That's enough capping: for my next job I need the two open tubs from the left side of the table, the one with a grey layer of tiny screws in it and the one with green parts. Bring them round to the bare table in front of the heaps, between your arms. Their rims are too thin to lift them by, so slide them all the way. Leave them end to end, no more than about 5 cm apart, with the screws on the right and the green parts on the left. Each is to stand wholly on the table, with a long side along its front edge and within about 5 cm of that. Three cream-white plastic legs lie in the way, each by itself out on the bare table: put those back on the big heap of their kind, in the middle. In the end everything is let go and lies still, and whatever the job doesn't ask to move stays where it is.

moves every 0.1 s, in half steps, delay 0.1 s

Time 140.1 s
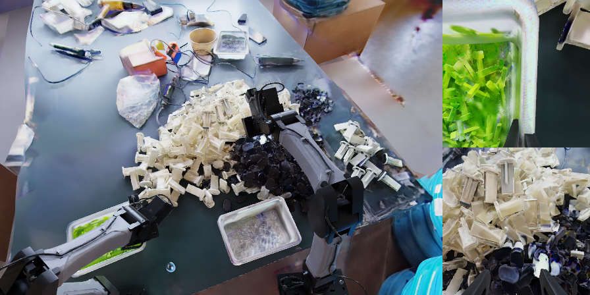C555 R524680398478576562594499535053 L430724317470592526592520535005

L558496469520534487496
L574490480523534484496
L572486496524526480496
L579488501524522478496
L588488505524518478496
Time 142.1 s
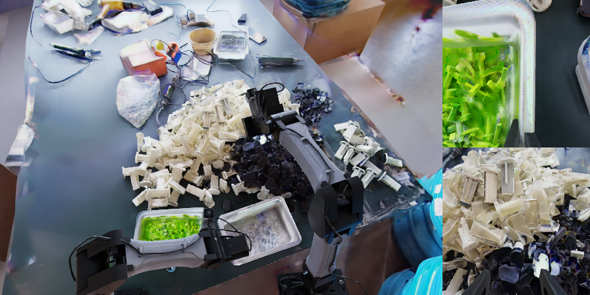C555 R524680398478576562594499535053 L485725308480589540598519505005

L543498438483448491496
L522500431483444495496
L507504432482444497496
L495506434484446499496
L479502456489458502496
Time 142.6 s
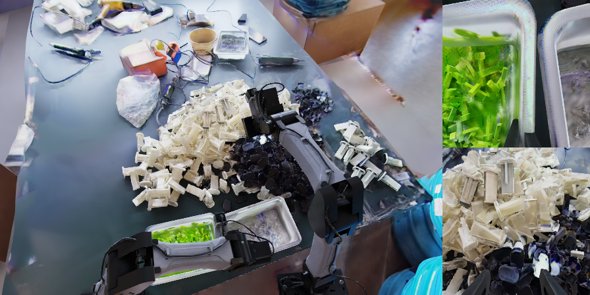C555 R524680398478576562594499535053 L495725304474590535596519521005

L470500475495470505496
L463496490499478508496
L457494501504484511496
L460494499504484511536
L460494495502484511536
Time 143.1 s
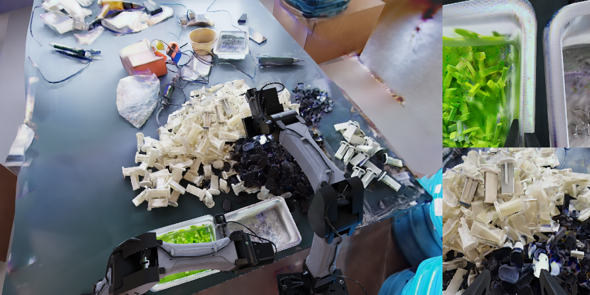C555 R524680398478576562594499535053 L495725303472590534595520526005

L460494495502488513524
L460496495500492512500
L462494496500492512500
L462494496500492514500
L467472490500494514500
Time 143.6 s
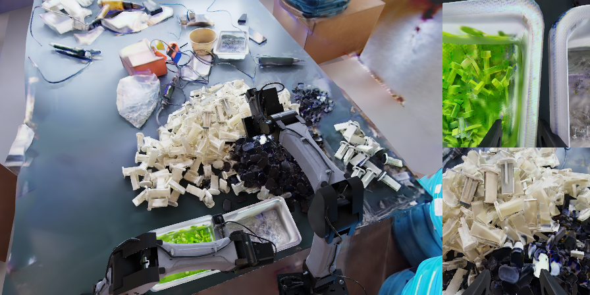C555 R524680398478576562594499535053 L495725303472590533593518530039

L476450484500496512500
L495416479507498495500
L517384474515500474500
L524358468519502461500
L530332467525502451500
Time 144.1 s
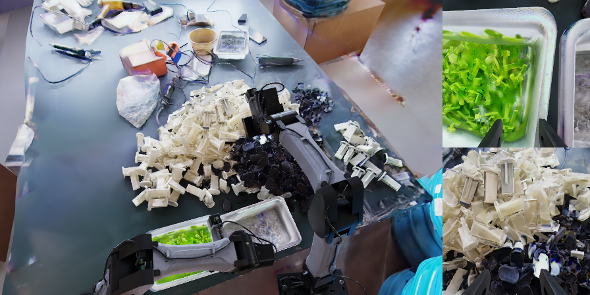C555 R524680398478576562594499535053 L493717301470589534592518534039

L521366481521502463500
L505414495516500478500
L491462505511500494500
L491476505509500497500
L500500500500500500500
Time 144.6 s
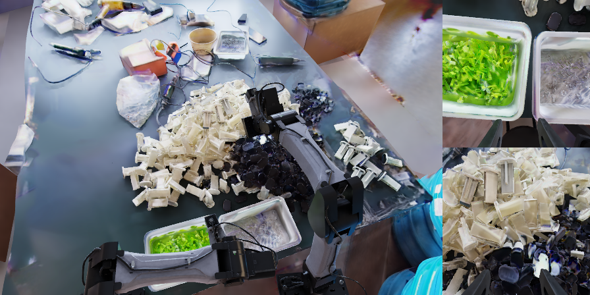C555 R524680398478576562594499535053 L498701297487591540594498535039

hold
hold
hold
hold
hold
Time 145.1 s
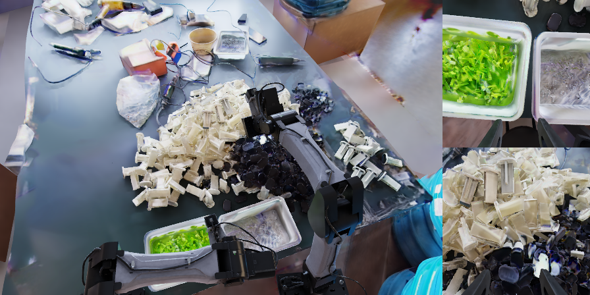C555 R524680398478576562594499535053 L498701297487591540594498535039

hold
hold
hold
hold
hold
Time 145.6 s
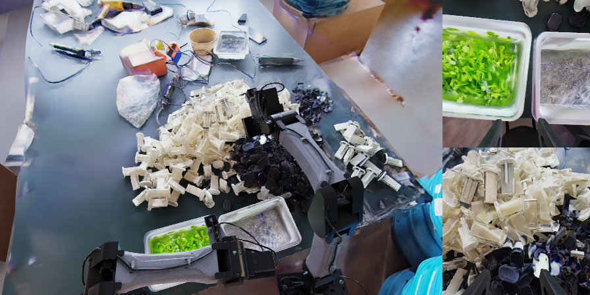C555 R524680398478576562594499535053 L498701297487591540594498535039

hold
hold
hold
hold
hold
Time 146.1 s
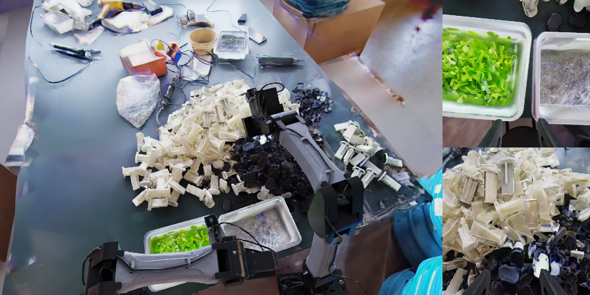C555 R524680398478576562594499535053 L498701297487591540594498535039

done
